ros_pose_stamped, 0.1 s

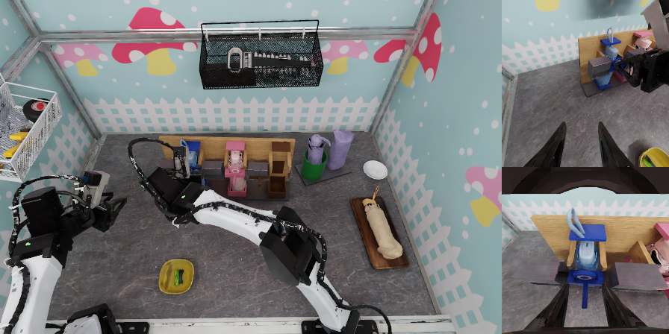R 398 114 188, 88 3 -48, 4 -100 0, 48. L 297 290 211, 80 -37 -47, -42 -91 0, 43. Camera -116 -70 882, 61 0 -79, -1 -100 0
right_pose: {position: {x: 0.3976, y: 0.1140, z: 0.1878}, orientation: {x: -0.859, y: -0.016, z: -0.511, w: 0.010}}
right_gripper: {position: 0.0485}
left_pose: {position: {x: 0.2975, y: 0.2901, z: 0.2112}, orientation: {x: 0.839, y: -0.185, z: 0.500, w: 0.113}}
left_gripper: {position: 0.0431}

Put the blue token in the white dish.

right_pose: {position: {x: 0.4096, y: 0.1137, z: 0.1869}, orientation: {x: -0.857, y: -0.022, z: -0.516, w: 0.006}}
right_gripper: {position: 0.0486}
left_pose: {position: {x: 0.2974, y: 0.2901, z: 0.2112}, orientation: {x: 0.839, y: -0.185, z: 0.499, w: 0.113}}
left_gripper: {position: 0.0427}
